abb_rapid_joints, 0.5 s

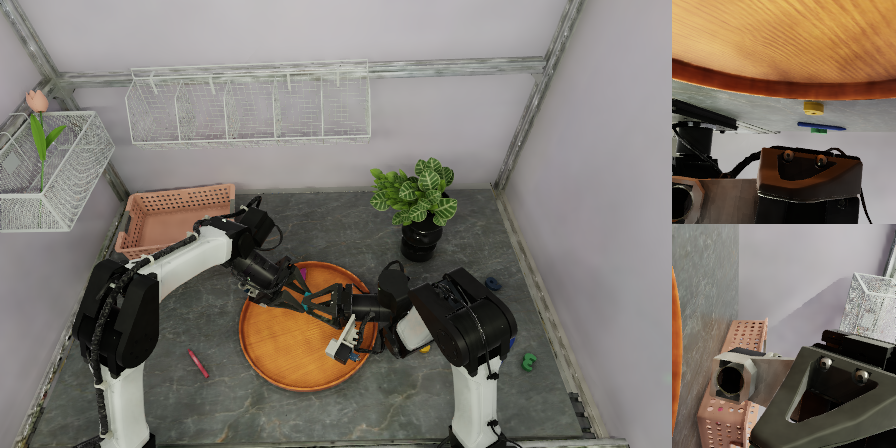R joints 25 112 33 74 -59 -100, 289 -10 122, 10 99 -4, -9 5 99, 51. L joints -26 116 89 -56 52 -100, 300 6 122, -30 -74 -61, 94 -34 -4, 37. Camera -121 -68 876, 64 0 -76, -2 -100 -2
T_ROB_R: MoveAbsJ [25.2,112.4,33.4,74.5,-59.5,-100.0], vmax, fine, tool0;
T_ROB_R: g_MoveTo 50.9;
T_ROB_L: MoveAbsJ [-26.5,116.3,88.8,-56.3,52.3,-100.2], vmax, fine, tool0;
T_ROB_L: g_MoveTo 36.8;

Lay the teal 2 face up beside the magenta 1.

T_ROB_R: MoveAbsJ [25.2,112.4,33.4,74.7,-59.5,-99.9], vmax, fine, tool0;
T_ROB_R: g_MoveTo 18.5;
T_ROB_L: g_MoveTo 33.1;
